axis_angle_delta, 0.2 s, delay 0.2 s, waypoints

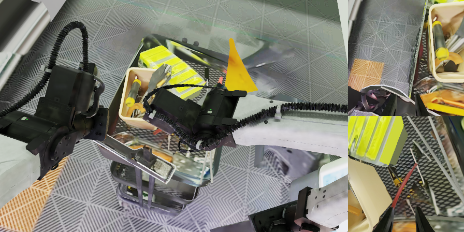R 285 -94 99, 51 -17 -84, -71 -64 -30, 30. L 334 119 125, 55 -22 -81, -36 -93 1, 25. Camera 49 76 639, 42 -24 -88, -27 -95 13

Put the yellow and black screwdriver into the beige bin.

right position: 0.9 1.6 -2.8; rotation: 0.27 -0.88 -0.38 3.6; gripper: 3.1
left position: 1.3 0.1 1.3; rotation: -0.33 -0.94 0.05 9.3; gripper: 2.4
